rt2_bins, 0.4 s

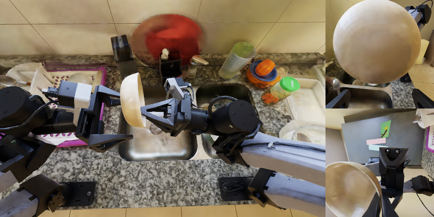R 181 21 412, 13 97 21, -8 22 -97, 4. L 170 62 408, 4 -100 -1, -100 -4 8, 91. Camera 51 -11 710, 42 -2 -91, -3 -100 1

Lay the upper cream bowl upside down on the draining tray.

0 128 128 126 127 128 128 255 128 124 144 128 127 128 0
